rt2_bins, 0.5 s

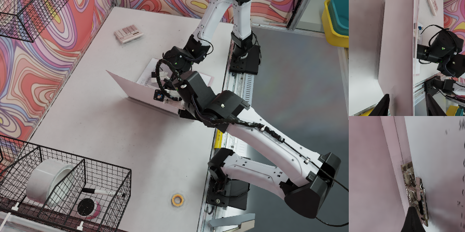R 267 46 23, 27 69 -67, -26 -61 -75, 0. L 171 138 211, 37 -64 -68, -4 -74 67, 49. Camera 101 560 810, 13 -49 -86, -97 -25 0

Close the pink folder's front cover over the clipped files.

0 128 128 128 128 128 128 255 128 124 128 129 129 128 123
